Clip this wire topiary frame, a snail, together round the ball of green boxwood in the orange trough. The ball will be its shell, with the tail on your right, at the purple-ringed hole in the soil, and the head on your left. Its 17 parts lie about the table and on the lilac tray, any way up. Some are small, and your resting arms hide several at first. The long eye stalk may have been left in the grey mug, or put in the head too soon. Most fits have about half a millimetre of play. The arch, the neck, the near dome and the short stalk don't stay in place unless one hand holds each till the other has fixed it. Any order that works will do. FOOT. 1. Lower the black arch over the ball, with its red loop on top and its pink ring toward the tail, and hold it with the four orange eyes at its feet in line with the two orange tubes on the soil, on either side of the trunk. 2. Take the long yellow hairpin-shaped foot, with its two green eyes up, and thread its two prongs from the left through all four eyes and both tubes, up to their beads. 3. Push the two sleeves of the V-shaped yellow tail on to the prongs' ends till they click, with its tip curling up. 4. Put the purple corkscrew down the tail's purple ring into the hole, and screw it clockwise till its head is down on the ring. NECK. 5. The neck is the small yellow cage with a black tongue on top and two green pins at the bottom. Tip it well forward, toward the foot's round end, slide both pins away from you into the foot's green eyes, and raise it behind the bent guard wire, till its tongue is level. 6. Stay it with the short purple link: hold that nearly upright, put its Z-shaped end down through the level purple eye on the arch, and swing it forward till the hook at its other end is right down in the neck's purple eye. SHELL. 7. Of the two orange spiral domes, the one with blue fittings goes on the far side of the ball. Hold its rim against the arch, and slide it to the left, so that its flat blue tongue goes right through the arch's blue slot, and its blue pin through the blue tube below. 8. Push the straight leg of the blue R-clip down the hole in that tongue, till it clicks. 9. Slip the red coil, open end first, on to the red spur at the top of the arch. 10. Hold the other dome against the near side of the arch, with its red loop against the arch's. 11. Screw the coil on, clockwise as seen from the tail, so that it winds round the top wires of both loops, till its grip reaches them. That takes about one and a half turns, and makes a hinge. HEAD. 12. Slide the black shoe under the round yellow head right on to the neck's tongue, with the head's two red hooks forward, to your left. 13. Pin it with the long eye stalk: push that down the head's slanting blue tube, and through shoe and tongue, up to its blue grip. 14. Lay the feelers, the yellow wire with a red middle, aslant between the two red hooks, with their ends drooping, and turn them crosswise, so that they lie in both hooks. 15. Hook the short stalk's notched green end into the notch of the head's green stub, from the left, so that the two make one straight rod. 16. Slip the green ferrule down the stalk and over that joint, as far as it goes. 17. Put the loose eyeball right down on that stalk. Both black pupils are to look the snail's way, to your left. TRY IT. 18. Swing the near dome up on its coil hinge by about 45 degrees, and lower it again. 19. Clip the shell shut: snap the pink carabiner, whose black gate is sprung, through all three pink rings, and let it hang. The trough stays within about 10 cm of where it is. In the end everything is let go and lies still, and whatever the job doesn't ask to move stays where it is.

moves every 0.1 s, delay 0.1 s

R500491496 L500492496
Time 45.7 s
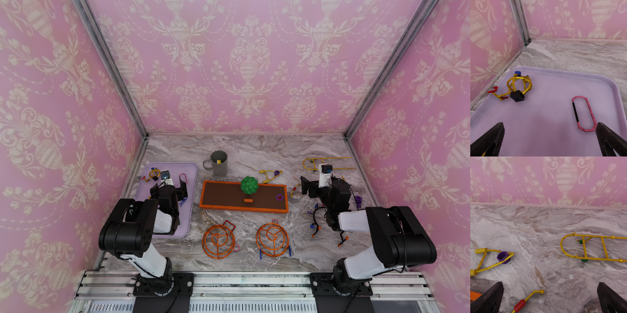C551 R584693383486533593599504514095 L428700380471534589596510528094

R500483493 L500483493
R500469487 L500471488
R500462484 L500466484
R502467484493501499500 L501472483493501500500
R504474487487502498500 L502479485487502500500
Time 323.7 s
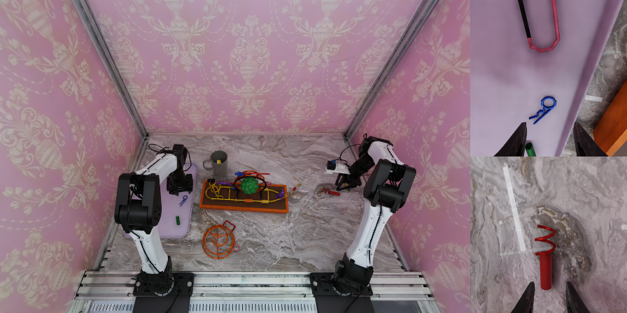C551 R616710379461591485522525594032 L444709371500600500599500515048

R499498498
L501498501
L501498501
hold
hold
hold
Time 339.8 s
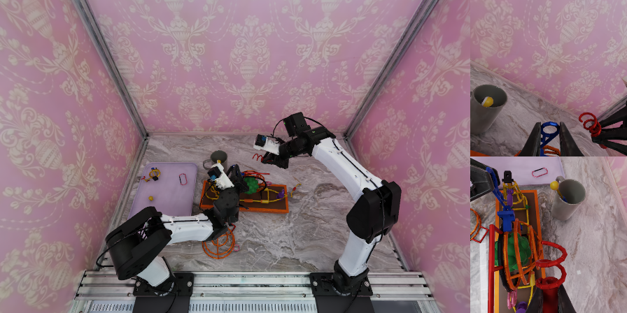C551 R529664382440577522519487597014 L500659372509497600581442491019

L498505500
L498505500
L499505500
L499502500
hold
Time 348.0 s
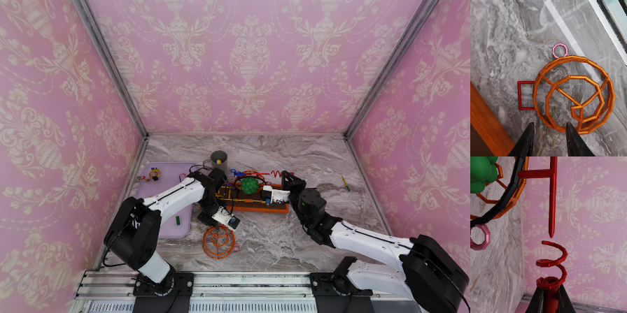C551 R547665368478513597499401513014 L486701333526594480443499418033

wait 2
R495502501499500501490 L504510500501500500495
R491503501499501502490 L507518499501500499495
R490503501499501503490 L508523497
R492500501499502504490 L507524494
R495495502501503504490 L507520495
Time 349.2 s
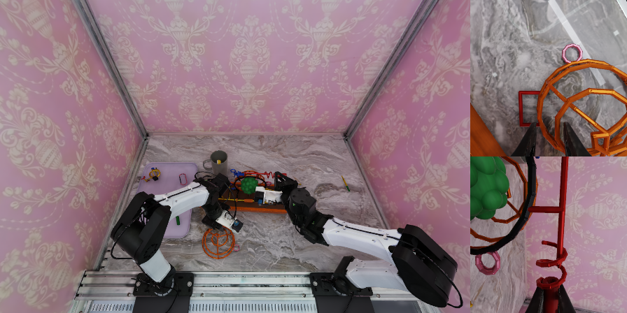C551 R540667369477515596498401515014 L490710334528594482443501418028

R494496502501502504490 L499505494
R497496502501502504490 L499505493
R500496501501502503490 L499505493
R503496501501503503490 L499504494
R503496501501502503490 L499502497
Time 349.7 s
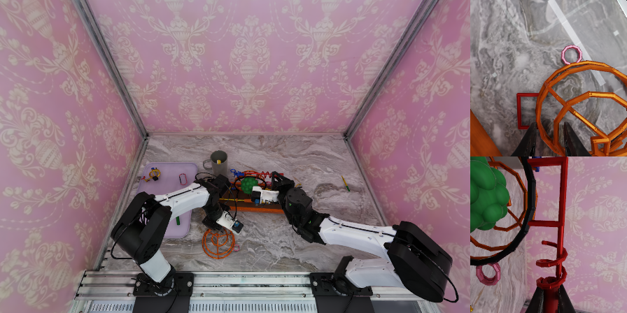C551 R537667369476516596498401516014 L490711333528594482443501418028

R502496501501502503490
R502496501501502503490
R502496501501502503490
R501497501
R501498501
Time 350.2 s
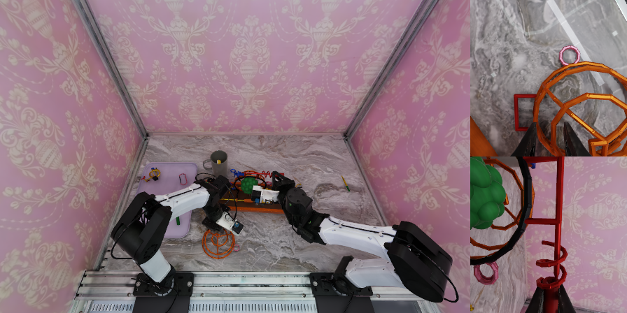C551 R538667369478515596500401515014 L490711332528594481443500418028

hold
hold
hold
hold
hold
L500500500500500500472
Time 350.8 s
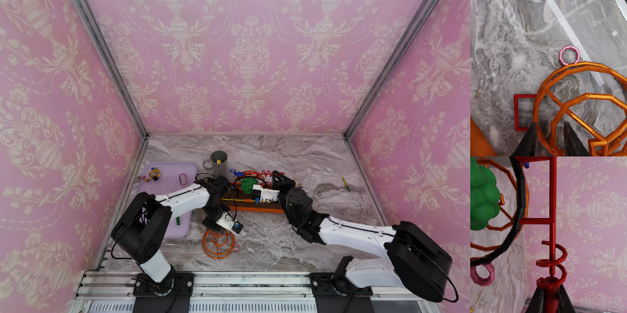C551 R538666369478514597501401514014 L490711332528594481443500418028

L500500500500500500472
L500491499500500500491
L499481498499500501500
L499474499
L501467501
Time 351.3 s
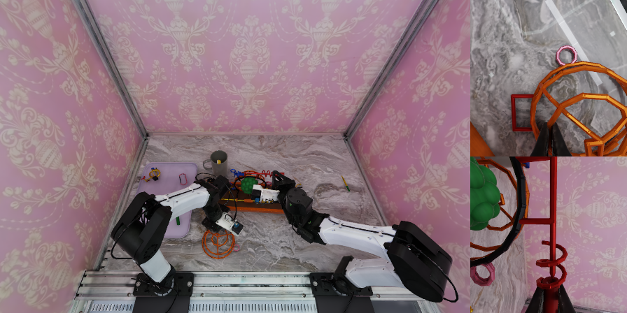C551 R538666369478514597501401514014 L489710332526594480443498418005

L501472501
L500479499
L499486498
L500489500
L501489502
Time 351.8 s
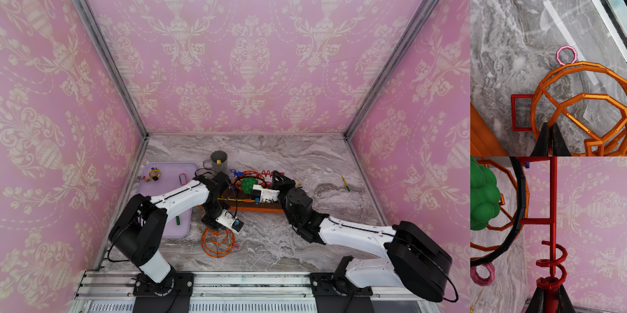C551 R538666369478514597501401514014 L489705331526594479443497418005

L502489503503500498496
L502490503503500498496
L501492502
L501496501
hold
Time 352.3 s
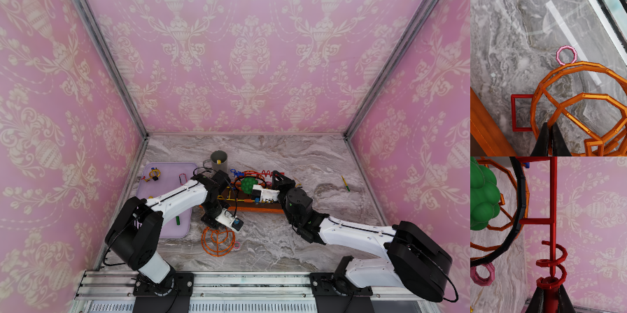C551 R538666369478514597501401514014 L489702332527594481443500418005

hold
hold
R498500499
R497499498
R498499498
R498499498
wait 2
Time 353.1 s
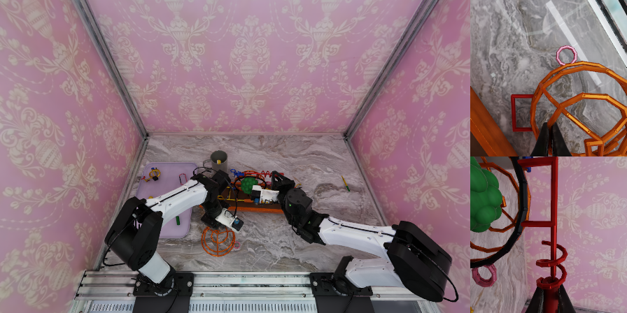C551 R537666369477514596501401514014 L489702332527594481443500418005

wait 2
R500498500
R500497500
R499497500
R498498500
R497499500
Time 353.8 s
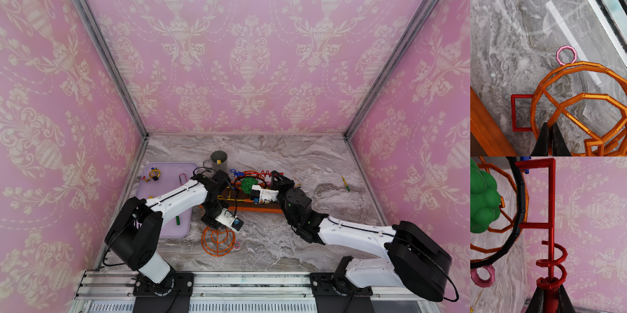C551 R537665369478514597501401514014 L489702332527594481443500418005

R497500500
R496501501
R496501501
R497500501
hold
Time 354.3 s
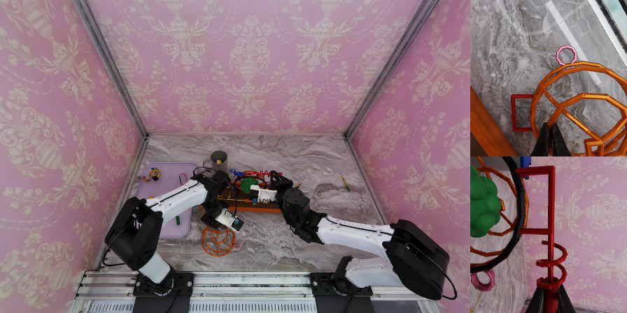C551 R536665369478514597501401514014 L489702332527594481443500418005

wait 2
R496500500
R493500500
R491500500
R491499501
R492499501
R492499501
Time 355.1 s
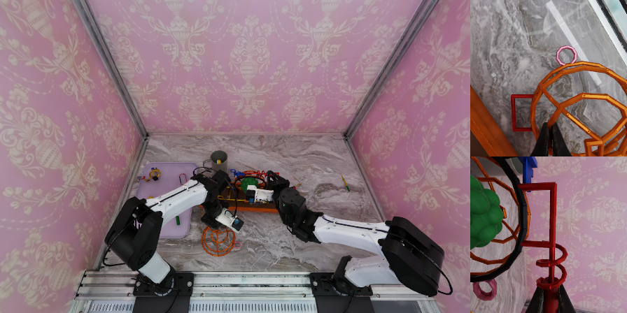C551 R533666369478514596500401515014 L489702332527594481443500418005

R495499501
hold
hold
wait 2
R500499500500500501514
R500499500500500501514
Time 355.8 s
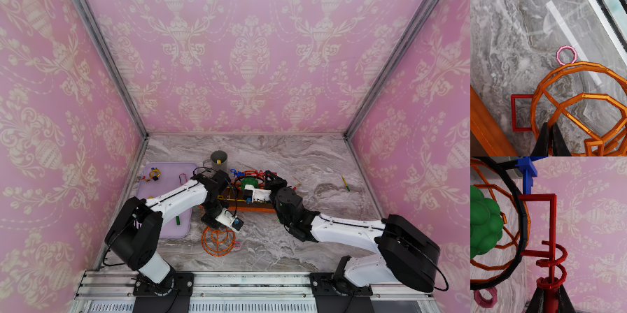C551 R531666369478514596500401515015 L489702332527594481443500418005

R501499500500500501512
hold
hold
hold
R503498488 L507490501510504500496
R506497477500500499500 L515479502521508500497
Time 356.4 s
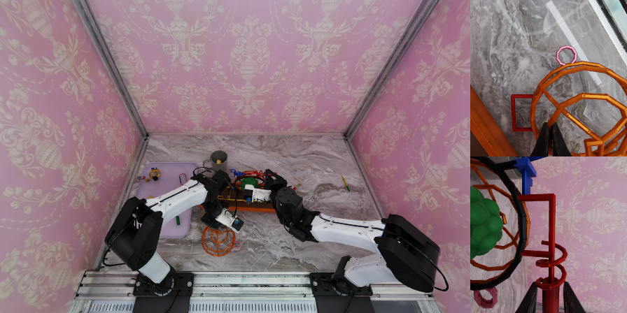C551 R531666369478514597501401515027 L490702332527594481443500418005

R516497472503492497500 L523463502534510498496
R527501474505485494500 L524453505541508495497
R530506483507478492506 L522459513544503492496
R523505489509471492506 L521469523545498491496
R510504491509466492500 L521479533545494489496
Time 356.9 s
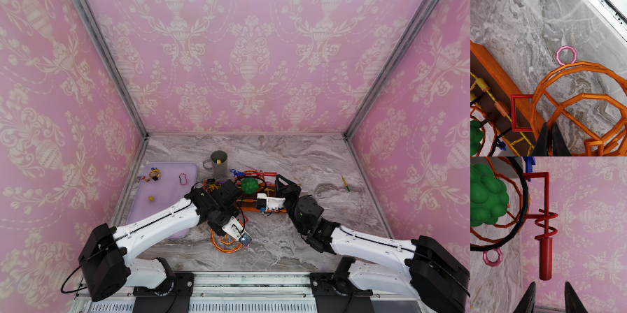C551 R541663362468509594500400509031 L500688328535592515432536436005

R500505490510463491500 L525479540547491486496
R492504489510460492500 L522469539547487479496
R489505489511459492500 L520456535546484472496
R488506490511457493505 L517448532543482467496
R486505490512455493505 L516444531540480465497
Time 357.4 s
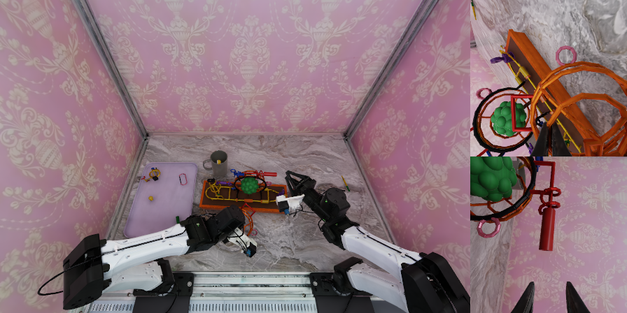C551 R549663365443504582493400499032 L506688332544573552438567458005

R484497490515453494500 L515451530534481467497
R483490490519451495500 L514455528530481468497
R480491489520450495500 L512463527526483470497
R478496489519450494500 L509467524524484472497
R479500486516457495500 L500469522522484472496
